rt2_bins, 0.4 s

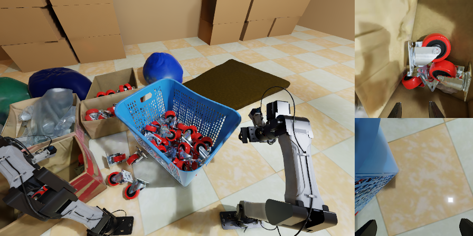R 279 -350 297, 46 2 -89, 1 -100 -2, 92. L 193 653 206, 11 37 -92, -60 -72 -35, 32. Camera -90 13 833, 68 -4 -73, -4 -100 1

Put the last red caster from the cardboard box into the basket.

0 128 128 128 128 128 128 0 123 140 121 129 128 134 165
